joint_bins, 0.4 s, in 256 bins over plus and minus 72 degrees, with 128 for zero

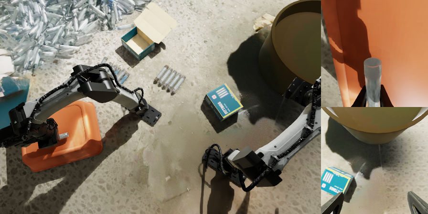R joints -13 77 99 -83 -6 -12, 279 -277 309, 50 -2 -87, 0 -100 2, 94. L joints 152 108 95 -74 0 8, -325 402 126, -5 3 -100, 58 81 0, 19. Camera -217 -36 983, 27 19 -95, 58 -82 0

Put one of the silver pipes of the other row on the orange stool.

128 128 128 128 128 128 255 128 129 128 128 128 128 21
